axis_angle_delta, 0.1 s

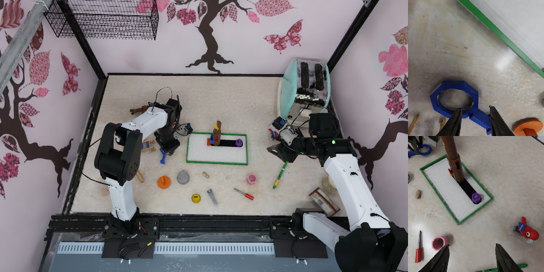R 260 -213 180, 43 52 -74, 77 -63 0, 55. L 307 187 32, -9 3 -100, -82 -57 6, 33. Camera -120 42 918, 49 0 -87, 0 -100 0

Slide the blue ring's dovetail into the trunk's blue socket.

right gripper: 5.6
left position: -0.2 0.0 -1.2; rotation: -0.86 -0.51 -0.06 0.2; gripper: 3.2
